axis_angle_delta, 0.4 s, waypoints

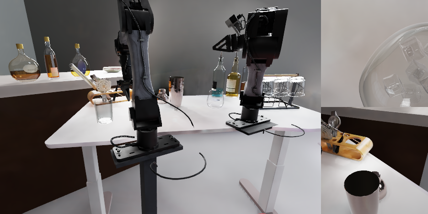R 193 -210 308, 85 49 -21, 50 -87 -1, 92. L 311 178 83, -13 -6 -99, -58 -80 13, 32. Camera -427 393 276, 86 -42 -30, -44 -90 0

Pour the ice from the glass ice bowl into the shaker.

right position: 0.0 0.0 0.0; rotation: 0.80 0.59 -0.15 0.2; gripper: 9.2
left position: 0.4 -0.2 -4.1; rotation: -0.36 0.91 0.22 2.0; gripper: 3.2
